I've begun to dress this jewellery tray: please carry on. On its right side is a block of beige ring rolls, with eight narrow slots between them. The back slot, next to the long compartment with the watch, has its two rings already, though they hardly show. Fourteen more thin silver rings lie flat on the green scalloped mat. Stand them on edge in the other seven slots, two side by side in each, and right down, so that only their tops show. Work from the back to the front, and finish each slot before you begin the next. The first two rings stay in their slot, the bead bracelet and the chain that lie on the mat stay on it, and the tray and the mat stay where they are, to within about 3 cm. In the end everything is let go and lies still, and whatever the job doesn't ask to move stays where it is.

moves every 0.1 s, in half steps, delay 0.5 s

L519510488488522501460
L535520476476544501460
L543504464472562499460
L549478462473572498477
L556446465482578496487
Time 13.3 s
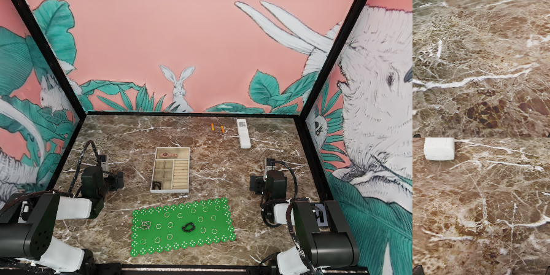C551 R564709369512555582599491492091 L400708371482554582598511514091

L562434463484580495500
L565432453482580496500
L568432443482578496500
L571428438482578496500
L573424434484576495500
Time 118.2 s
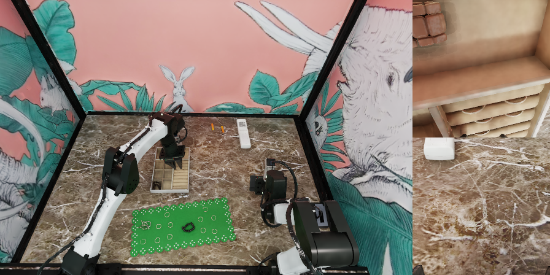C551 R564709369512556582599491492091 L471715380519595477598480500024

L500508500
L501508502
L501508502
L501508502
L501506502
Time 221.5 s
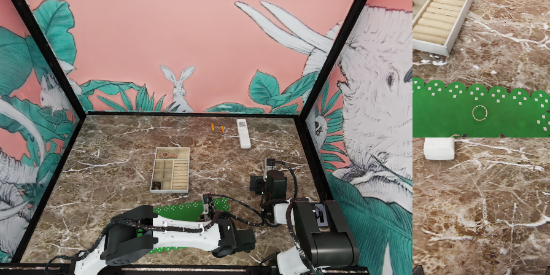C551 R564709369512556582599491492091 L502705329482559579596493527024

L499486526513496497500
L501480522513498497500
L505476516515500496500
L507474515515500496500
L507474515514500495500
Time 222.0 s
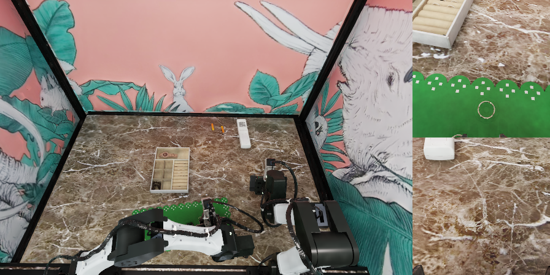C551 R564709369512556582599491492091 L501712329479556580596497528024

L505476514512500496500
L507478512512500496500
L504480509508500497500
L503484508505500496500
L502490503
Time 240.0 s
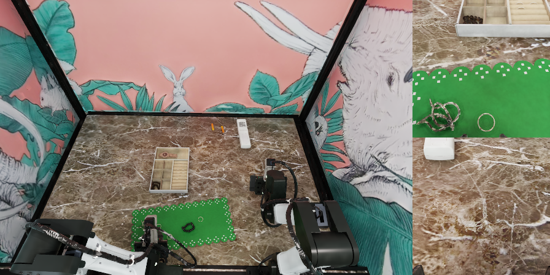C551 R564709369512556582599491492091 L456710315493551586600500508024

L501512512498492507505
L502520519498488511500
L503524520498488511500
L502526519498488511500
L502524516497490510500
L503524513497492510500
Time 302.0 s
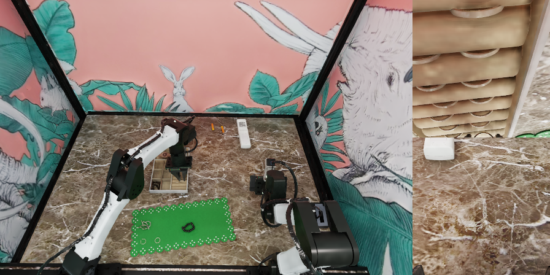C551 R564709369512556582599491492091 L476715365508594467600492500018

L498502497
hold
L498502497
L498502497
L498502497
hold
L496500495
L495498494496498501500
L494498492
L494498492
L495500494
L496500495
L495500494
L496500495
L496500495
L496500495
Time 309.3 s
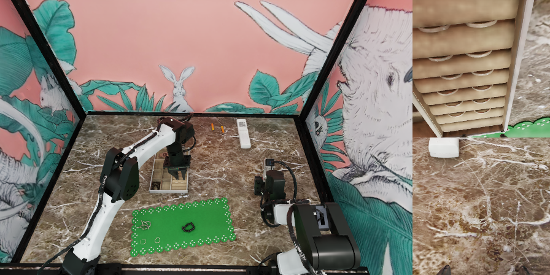C551 R562709368508557582600491496047 L475711364510595471599489498024

R350452456509444508500 L378436568601498494500
R350452451512444509500 L375432570602494498500
R349454444513444510500 L372430570605490506500
R348454440513444510500 L371426568604488511500
R347452435517442512500 L368430561600484519500
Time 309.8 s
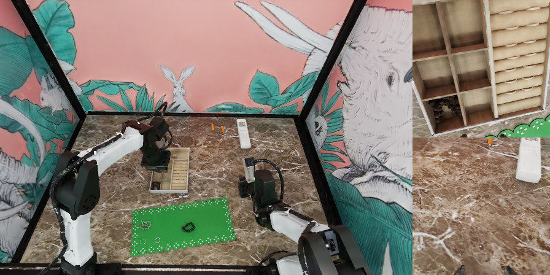C551 R536698363477553582595496530030 L456700367518598505598483492024

R346454434518442514500 L365428557597480524500
R350464426517440515500 L369436549585476529500
R354468420517440515500 L376444542576474530500
R362470414516438518500 L394454536561478527500
R365472409517438519500 L409466529548480524500
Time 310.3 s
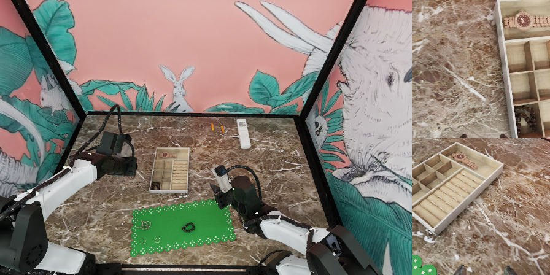C551 R506693351445548569578498563030 L428693368514584552599489492024

R377480405517438519500 L432472527536486521500
R384486400516436518500 L449478522528488517500
R403490406513440517500 L466488518518492511500
R416494410513444517500 L474502515512494506500
R437498424509456516500 L483500513511496504500
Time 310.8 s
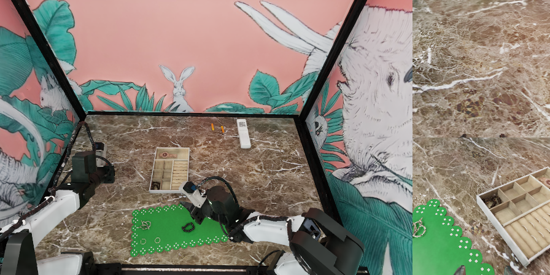C551 R479693334421543544548498588030 L404693369492564577600504506024

R450502435508464511500 L487494515511498504500
R465500451506474508500 L489486516514500505500
R473500465505482506500 L491482517515500503500
R475510477501488502500 L491482517515498503500
R469522483500490500500 L492482516515498503500
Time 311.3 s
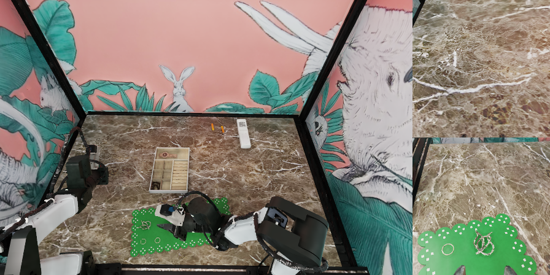C551 R460697316409538515514496599030 L397695369484559579599510513024

R470522487499490498500 L492484516514498505500
R474516489500492500500 L494482515512500503500
R481502492500492503500 L495482514510500503500
R486496491501494504500 L497486510508500501500
R487494490501494504500 L499492506
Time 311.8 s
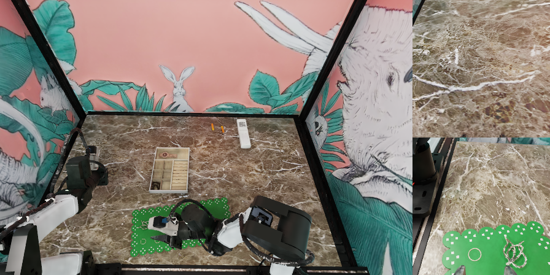C551 R456701309408538504503496600030 L396696369483559579599510513024

R488494491501494504500 L501496502
R490494490501494504500
R490494490501494504500
R491494492502494503500
R494494495
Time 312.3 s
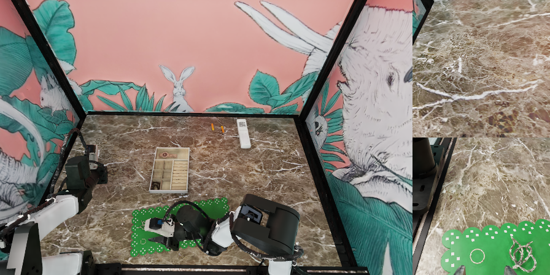C551 R453705309408540502501497600030 L395694371482555582598511514024

R496496498
hold
hold
hold
R493512500498500497500
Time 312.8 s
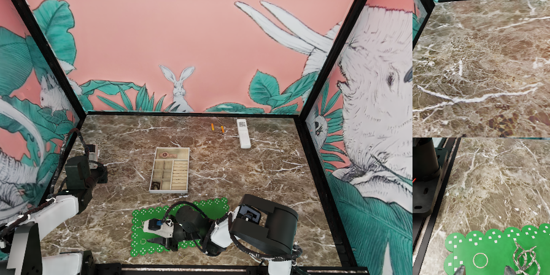C551 R452704308408539501499496600030 L395693371482554582598511514024

R486522501
R480534500497500492500
R477540500497498492500
R478540501497500492500
R480542503497500492500
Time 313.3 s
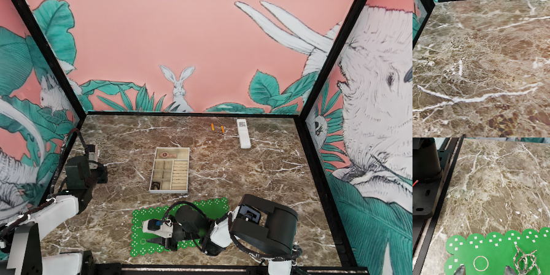C551 R452704307408538500498496600030 L395693371482554582598511514024

R487538503497500492500
R487532503497500492500
R492526503
R494524502
R500524500498500494500
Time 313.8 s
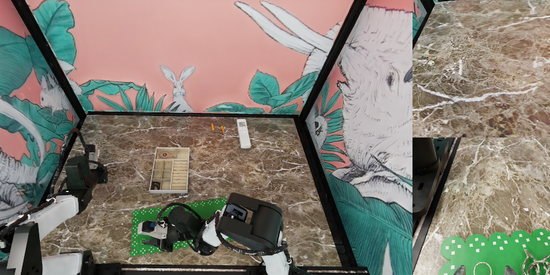C551 R447711307409542498496497600030 L395694371482554582598511514024

R500520500
R500514500498502497500
R502516499
R502512499
R501508502
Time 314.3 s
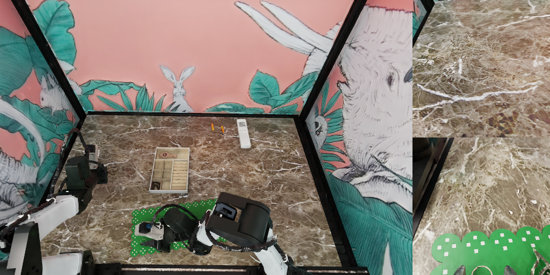C551 R445717308411545497496499600030 L395694371482554582598511514024

R501504502
R501504502
R501504502
R502506503
R502504503
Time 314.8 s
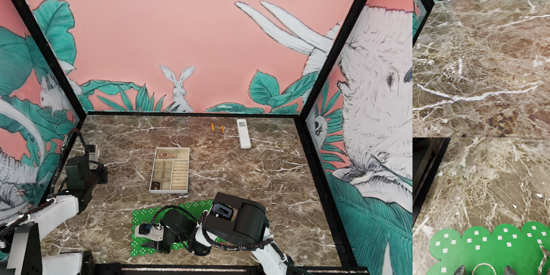C551 R444719307411546496495500600030 L395694371482554582598511514024

R502504503
R502504503
R502504503
R504504502
R504504502
R504504502
R501502502500500497484
R500500500500500497484
R500500500500500497491
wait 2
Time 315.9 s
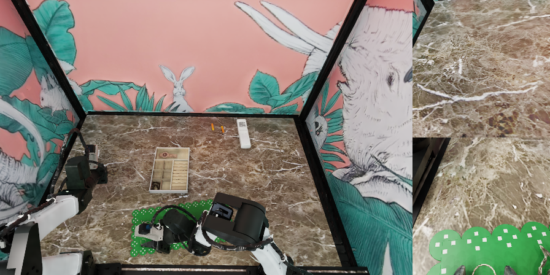C551 R444719307411546496496500600030 L395694371482554582598511514024

hold
R500486497500500497506
R500472497
R505460504498502497500
R506446511494504499500
R510438530488512497500
R517436545478520491500
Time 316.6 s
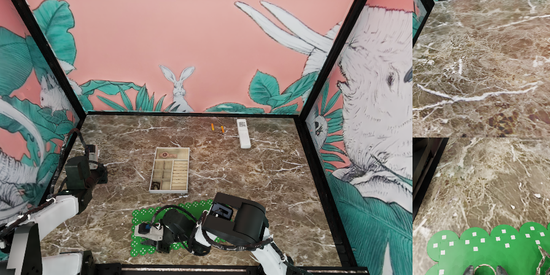C551 R444719308411546497496500600018 L395694371482554582598511514024

R527440568467532480500
R533444580458540472500
R550464582446548458500
R568484576434554447500
R584502567424560437500
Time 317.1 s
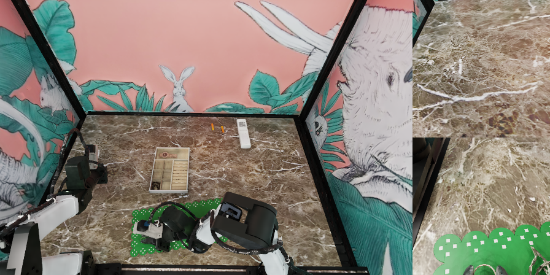C551 R445714309413549498499504600018 L395694371482554582598511514024

R595508558418564432500
R600506549417566430500
R607516542415568424500
R611528534412568421500
R613526527412568421500
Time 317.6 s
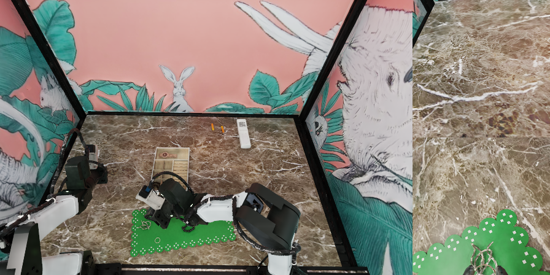C551 R450703327423564506529526592018 L395694371482554582598511514024

R599516530425564431500
R582508535435558441500
R563508533450548455500
R547512532462538466500
R540518520471528475500
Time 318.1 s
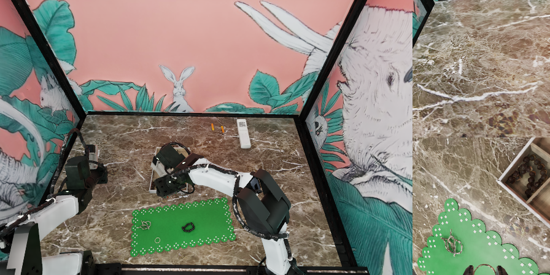C551 R461699345451587499573542554018 L395694371482554582598511514024

R529520518477520483500
R523524510483512488500
R515526506488506491500
R516532495487504490500
R516534491486502491500
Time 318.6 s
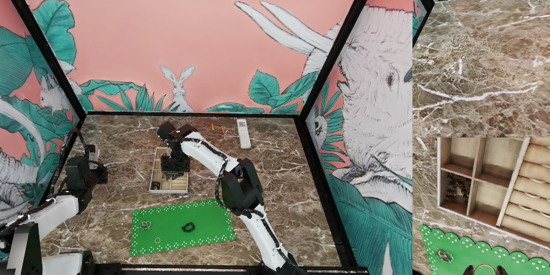C551 R467700359470595487594532516018 L395694371482554582598511514024

R519530488486502491500
R519526488487500493500
R519516488490500493500
R516510491491500494500
R516508491492500496500
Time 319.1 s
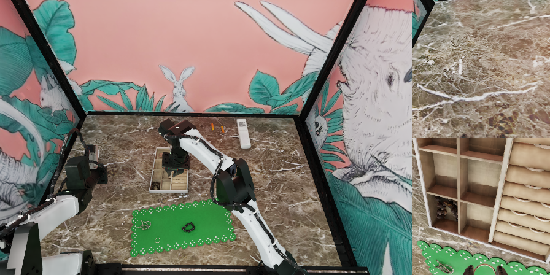C551 R468704363473595484596528508018 L395694371482554582598511514024

R516508491492500496500
R517508489491500494500
R517508489491500494500
R516508491492500496500
R510506493493500498500
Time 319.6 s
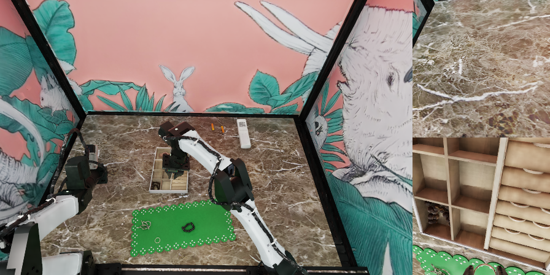C551 R468707363475595483596527507018 L395694371482554582598511514024

R505502494
R502502493
R499502496
R498502497
hold
